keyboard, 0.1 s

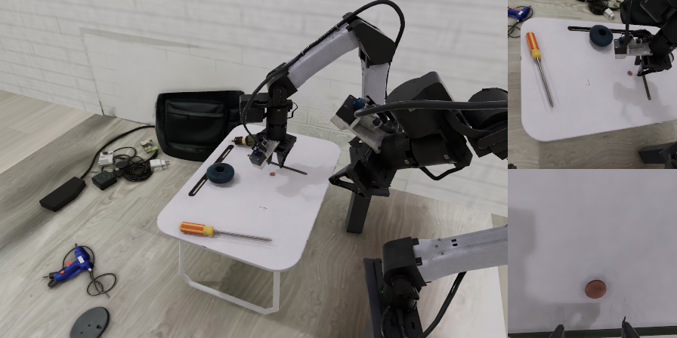R 65 639 855, 1 100 0, -84 0 54, 34. L 168 389 524, -57 59 57, 53 -27 80, 90. Camera 679, 0 61 79, 100 0 0

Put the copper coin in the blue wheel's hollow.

R> a1 f4 s1 x1
